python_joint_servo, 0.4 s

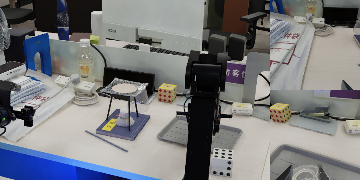R joints 11 110 48 48 -6 -2, 499 -203 91, 92 26 -28, 27 -96 0, 31. L joints 0 1 1 -10 -4 -1, 239 310 121, 98 6 -21, 6 -100 0, 88. Camera -749 -468 699, 85 34 -39, 37 -93 0
right.servo_j([0.193, 1.915, 0.830, 0.840, -0.101, -0.043])
right.gripper.move(0.031)
left.servo_j([-0.004, 0.010, 0.018, -0.178, -0.062, -0.013])
left.gripper.move(0.088)

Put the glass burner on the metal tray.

right.servo_j([0.189, 1.947, 0.817, 0.907, -0.106, -0.038])
right.gripper.move(0.024)
